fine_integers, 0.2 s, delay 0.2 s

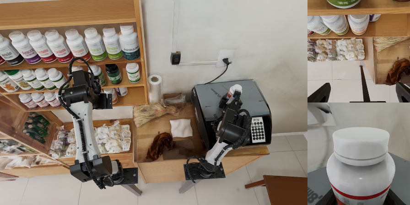R 372 -450 50, 86 -51 -6, -51 -86 0, 61. L 276 269 200, 44 -2 -90, -1 -100 1, 94. Camera -163 23 848, 55 -1 -83, -6 -100 -3
37229,-44993,5023,19829,-5394,18684,6112,27613,26898,19981,30463,-116,7057,9400

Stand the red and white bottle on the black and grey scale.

36953,-44756,4893,20058,-5429,18549,9400,27610,26893,19989,30460,-116,7059,9400
